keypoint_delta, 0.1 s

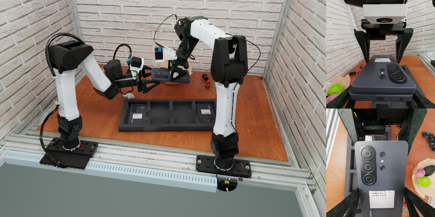R 37 473 911, -40 90 16, -10 -21 97, 78. L -30 493 911, 99 -10 10, 11 20 -97, 78. Camera 701, 0 59 81, 100 0 0

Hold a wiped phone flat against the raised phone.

R498501501496492542504509461 L500500500495492540505508460
